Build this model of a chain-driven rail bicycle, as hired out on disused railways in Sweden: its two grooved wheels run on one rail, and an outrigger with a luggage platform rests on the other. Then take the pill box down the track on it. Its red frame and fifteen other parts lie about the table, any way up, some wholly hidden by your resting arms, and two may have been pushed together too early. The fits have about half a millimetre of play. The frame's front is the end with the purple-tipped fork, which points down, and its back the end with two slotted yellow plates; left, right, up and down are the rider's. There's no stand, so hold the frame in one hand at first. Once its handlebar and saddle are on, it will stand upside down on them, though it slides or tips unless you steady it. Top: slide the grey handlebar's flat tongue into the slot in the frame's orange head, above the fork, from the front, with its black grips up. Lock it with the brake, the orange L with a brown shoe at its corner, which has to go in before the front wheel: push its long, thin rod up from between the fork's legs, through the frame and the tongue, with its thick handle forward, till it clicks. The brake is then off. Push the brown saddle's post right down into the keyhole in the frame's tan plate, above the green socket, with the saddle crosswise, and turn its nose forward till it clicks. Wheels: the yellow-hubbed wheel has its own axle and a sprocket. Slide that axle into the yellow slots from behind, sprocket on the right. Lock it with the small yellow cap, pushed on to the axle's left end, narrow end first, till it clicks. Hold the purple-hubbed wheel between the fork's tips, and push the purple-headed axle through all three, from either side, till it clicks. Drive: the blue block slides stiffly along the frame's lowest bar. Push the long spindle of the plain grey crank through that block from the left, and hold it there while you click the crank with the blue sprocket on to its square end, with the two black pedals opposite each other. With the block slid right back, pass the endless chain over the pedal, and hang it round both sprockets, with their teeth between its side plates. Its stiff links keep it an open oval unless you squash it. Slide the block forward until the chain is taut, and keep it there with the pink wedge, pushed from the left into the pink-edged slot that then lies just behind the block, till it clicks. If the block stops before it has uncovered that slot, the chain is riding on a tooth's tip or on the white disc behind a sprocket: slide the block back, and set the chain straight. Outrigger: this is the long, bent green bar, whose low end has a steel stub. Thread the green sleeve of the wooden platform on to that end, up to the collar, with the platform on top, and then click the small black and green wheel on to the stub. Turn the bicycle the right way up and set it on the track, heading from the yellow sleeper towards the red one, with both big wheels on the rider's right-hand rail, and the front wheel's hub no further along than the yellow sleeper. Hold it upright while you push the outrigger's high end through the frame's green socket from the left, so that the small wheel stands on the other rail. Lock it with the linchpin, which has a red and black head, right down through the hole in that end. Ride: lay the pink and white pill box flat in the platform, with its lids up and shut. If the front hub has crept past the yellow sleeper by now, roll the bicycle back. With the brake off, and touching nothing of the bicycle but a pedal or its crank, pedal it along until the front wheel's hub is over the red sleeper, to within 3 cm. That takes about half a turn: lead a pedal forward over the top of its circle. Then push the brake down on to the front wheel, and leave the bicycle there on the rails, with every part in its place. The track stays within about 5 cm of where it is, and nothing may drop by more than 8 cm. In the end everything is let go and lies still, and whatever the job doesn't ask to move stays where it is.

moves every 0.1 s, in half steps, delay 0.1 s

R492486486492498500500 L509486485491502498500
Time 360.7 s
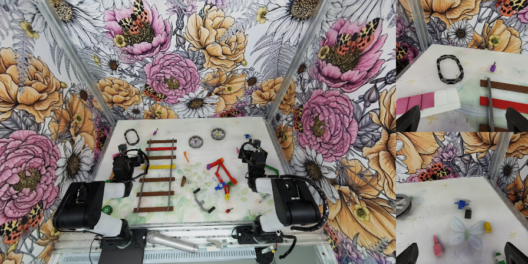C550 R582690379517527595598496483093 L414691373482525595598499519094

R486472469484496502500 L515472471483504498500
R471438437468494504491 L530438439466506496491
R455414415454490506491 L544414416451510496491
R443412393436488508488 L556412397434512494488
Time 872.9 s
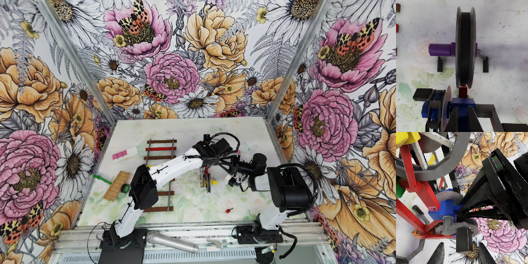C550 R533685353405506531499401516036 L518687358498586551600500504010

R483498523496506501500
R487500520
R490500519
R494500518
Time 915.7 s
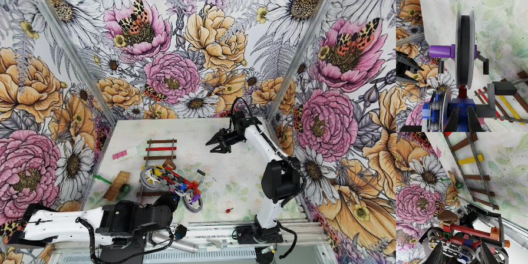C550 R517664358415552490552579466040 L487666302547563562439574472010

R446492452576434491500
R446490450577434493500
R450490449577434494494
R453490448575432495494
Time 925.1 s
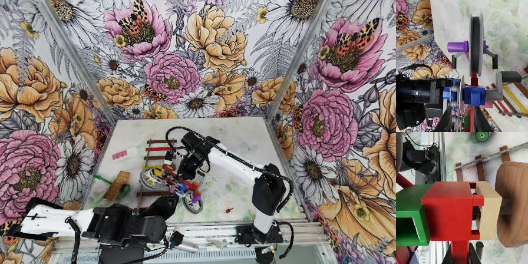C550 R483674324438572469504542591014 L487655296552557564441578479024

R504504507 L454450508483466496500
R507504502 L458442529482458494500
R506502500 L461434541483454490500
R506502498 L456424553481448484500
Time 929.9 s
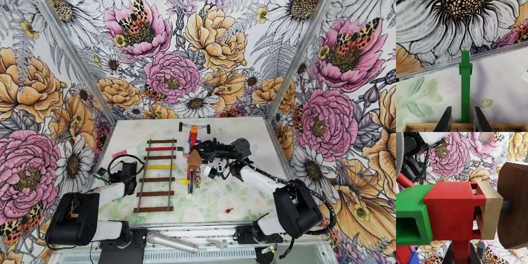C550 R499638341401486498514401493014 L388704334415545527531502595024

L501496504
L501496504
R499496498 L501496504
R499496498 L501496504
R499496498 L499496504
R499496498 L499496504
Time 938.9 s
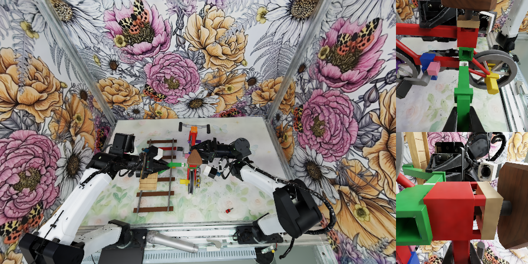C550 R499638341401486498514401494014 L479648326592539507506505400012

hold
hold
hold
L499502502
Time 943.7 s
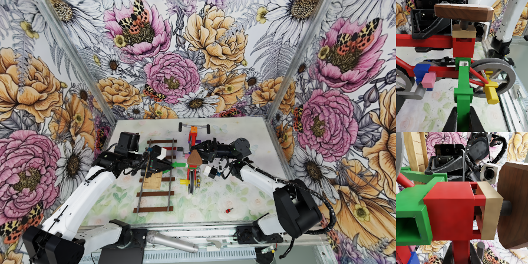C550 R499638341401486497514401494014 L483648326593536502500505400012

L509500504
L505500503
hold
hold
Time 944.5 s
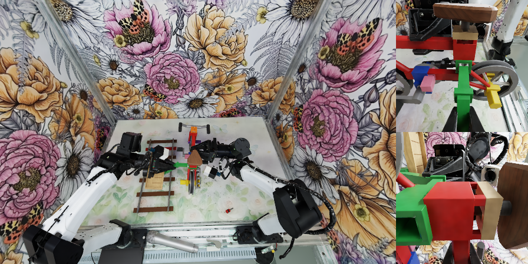C550 R499638341401486497514401494014 L485648326593537502501505400012

hold
hold
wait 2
L506500500499500502490
L513500501500500506490
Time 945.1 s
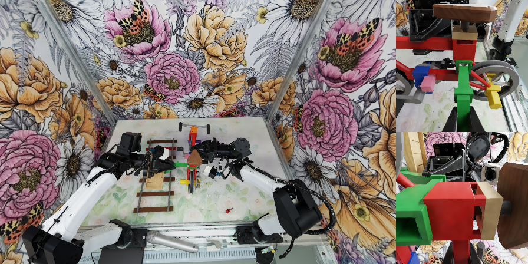C550 R499638341401486497514401494014 L485648326593537503501506400012

L521502501507500502490
L527504499512498499490
L531506498498500494490
L531506498483500490490
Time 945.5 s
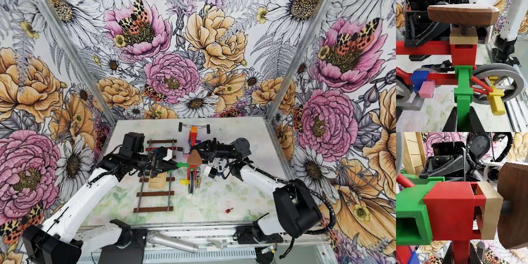C550 R499638341401486497514401494014 L488649326593538505501509400012

L535506499482506494490
L537504501487510497490
L535504501503510503490
L533502502514506507490
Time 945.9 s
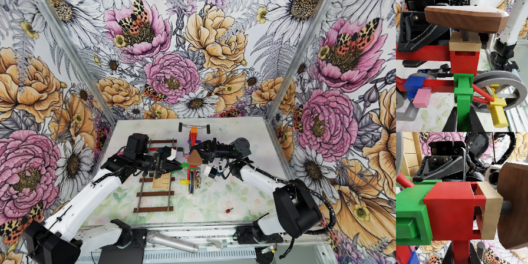C550 R499638341401486497514401494014 L492649326593536503501505400012

L524500498506504507490
L515500496495502505490
L511502495502500501490
L512502497512498497490
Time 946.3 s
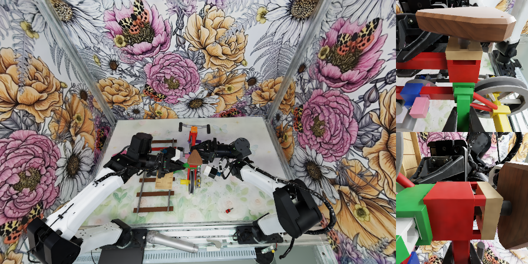C550 R499638341401486497514401494014 L494649326592538504501508400012

L506502498503500495490
L500502500491502496490
L501500502489504497490
L500500500491504498490
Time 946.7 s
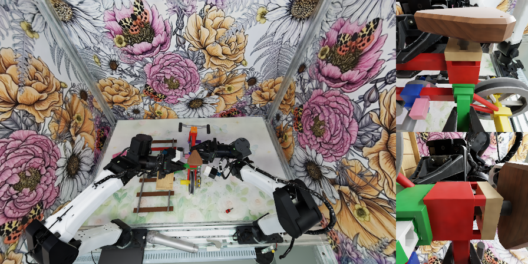C550 R499638340401486497514401493014 L495650326593538506502509400012

L502500499493506498490
L502500499493504498490
L502500499493504498490
L501504504496502501532
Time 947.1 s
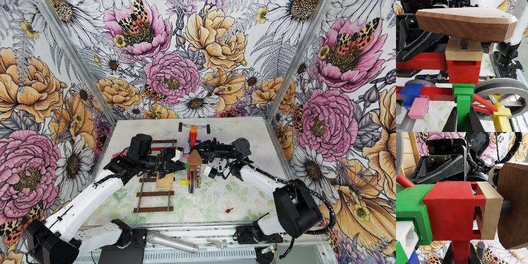C550 R499638341401486497514401493014 L495650326593537505502508400012

L500508506501500502532
L500510506503498503524
R500500494 L498512509503496503500
R499500490 L498508507501496504500
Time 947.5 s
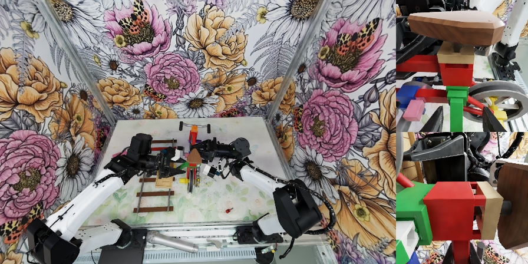C550 R499638342401486500514401495014 L495649326593536503501507400043

R499500490 L497506503501496504500
R500500492 L497506505501496504500
R500500492 L497506503501496504500
R500500492 L488504503501496504500
R500500492 L480500503501496504500
R500500494 L459492502503496505500
R500500494 L442482501503496503500
R501498496 L431476497
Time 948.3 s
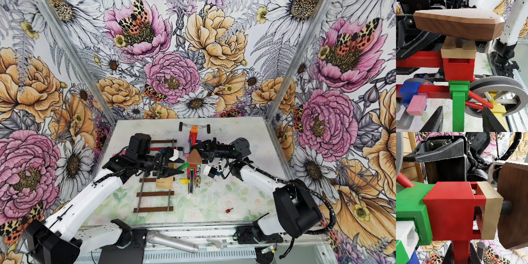C550 R499638341401486498514401495014 L492648326593537504502507400043

L429478489
R491514506499502498490 L433492488489496507500
R483526513499504496490 L433504488480488511500
R465562526498508492490 L436526494460474514500
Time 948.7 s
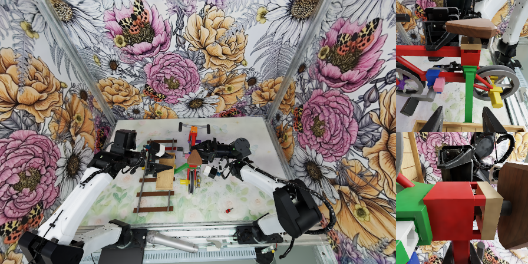C550 R499639341401486497514401494014 L481643328593536508506508401043

R449590536499512488490 L436540500447462518500
R435610537498514484490 L435550504437452519500
R433616536500516484490 L432552507431444522500
R427608521502512485490 L427554506429438521500
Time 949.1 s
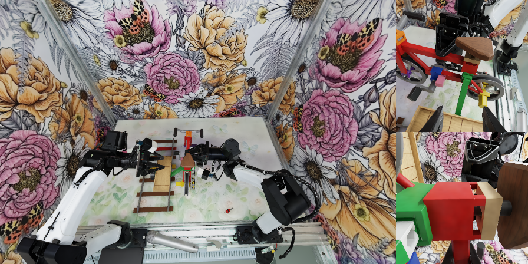C550 R491652344400492499508400497014 L472646329589543515522488403043

R419596507504508491490 L427556505429434521500
R409582484503500495490 L424556501429432521505
R401566468505494503490 L424558495428430519505
R407538462511492510490 L424568493428430517500
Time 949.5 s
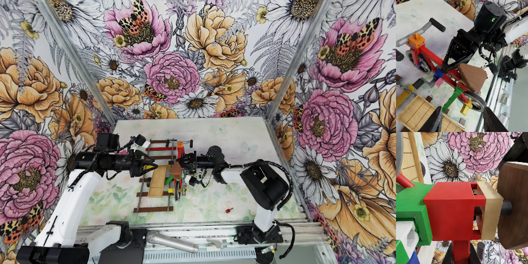C550 R478675344400503502497400505014 L463650330581554525550462422046

R420514463514492515490 L425574489432432516500
R448482476517494518490 L432604487438440514500
R468462488518496520490 L440630485443448513500
R483450496515496519490 L448648484454456512500
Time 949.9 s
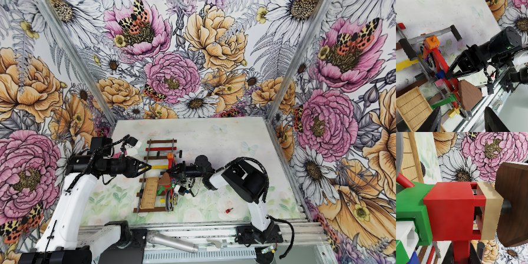C550 R467686338400506499494400507014 L454659330571564531570446453047

R489452497513496517490 L454646489464462513500
R493456496512496515490 L461620492476470512500
R493456496512496515490 L466594496485476512500
R493456496512496515490 L471558501493482512500
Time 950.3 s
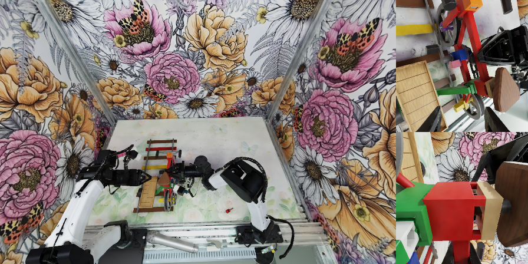C550 R466686338400505499495400506014 L450678326565570529576440475047

R493456496512496515490 L478538502495488512500
R493456496512496515490 L482526501494492510500
R493458496512496513490 L483526496492492510500
R495466495511496510490 L484528494492494508500
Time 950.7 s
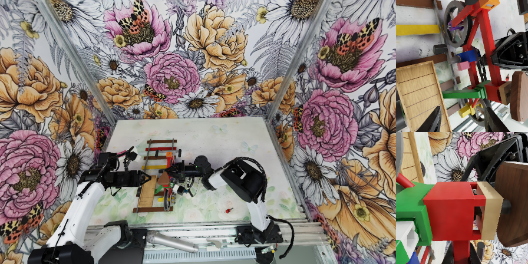C550 R466683339400501499499400504014 L449681328563571531577441478047

R498486494505496503490 L483528492490494509500
R502506493 L485524491492494508500
R502510493 L490516494493496506500
R503510495 L495510495495498503500
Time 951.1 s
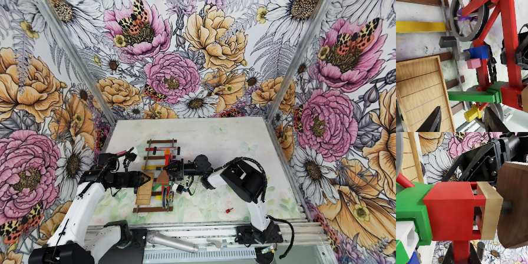C550 R465679339400497498503400499014 L447683327560573531580443481047

R503510497 L499506496
R503510497 L501504496
R504510499 L501502496
R504508499 L501500498
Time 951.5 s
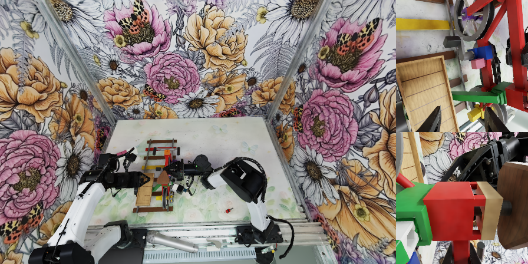C550 R465679338400497497503400500014 L446684327559575531581444482047

R504504499 L501500498
R504502499
hold
R502496499
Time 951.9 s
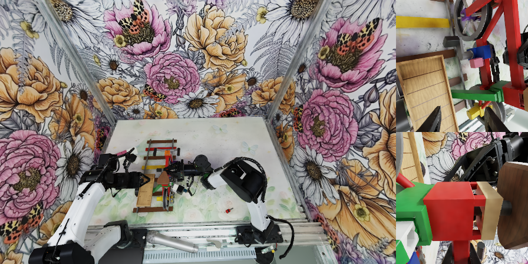C550 R465681338400499497501400501014 L446684327559575530581443483047

R500492500
R500492500
R500492500
R500492500
R500494500
R500496500
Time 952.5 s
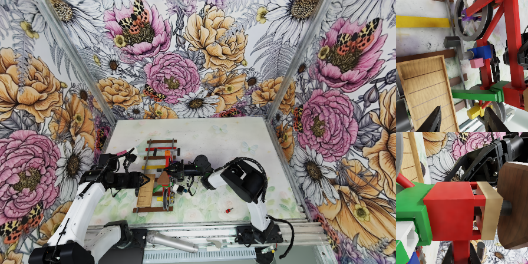C550 R465681338400499497501400501014 L446684327559575530581443483047

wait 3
R500504500
R500508500501500502490
R499512498
R499514498501500504490
R500516500
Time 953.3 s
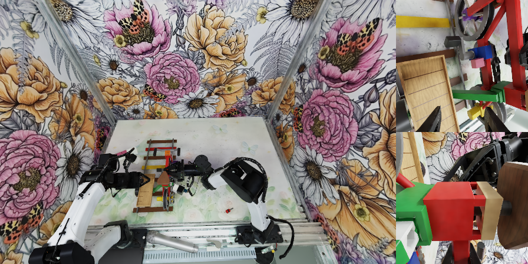C550 R465680338400498497502400500014 L446684327559575530581443483047

R498516501
R498520501
R498524501
R498526501
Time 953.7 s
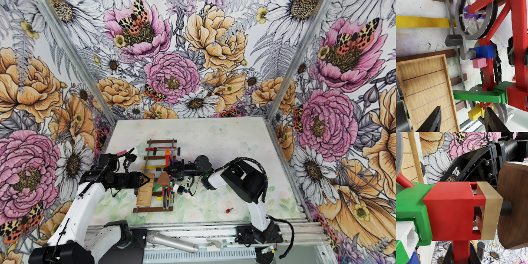C550 R466679338400496497504400498014 L446684326559575530580443483047

R496526501
R497526503
R498524501
R498514501
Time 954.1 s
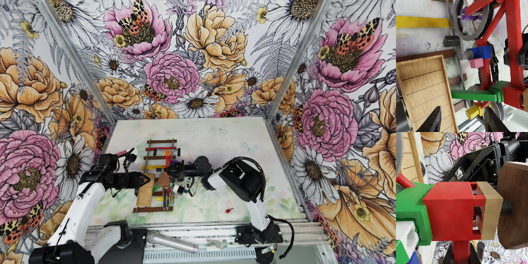C550 R465681338400497497503400499014 L446684326559575530580443483047

hold
R500496500
R501496502
hold
